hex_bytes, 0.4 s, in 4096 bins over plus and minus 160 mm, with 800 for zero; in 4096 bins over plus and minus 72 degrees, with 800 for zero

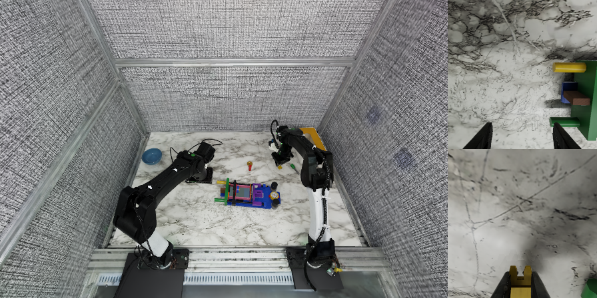R 303 866 604, -3 100 0, 92 3 39, 19. L -102 758 445, 4 96 27, 100 -2 -9, 54. Camera 897, -1 77 64, 100 1 0

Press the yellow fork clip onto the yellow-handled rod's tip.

9024DB72AA11828AE0D81B19AEA8426B699EA75923
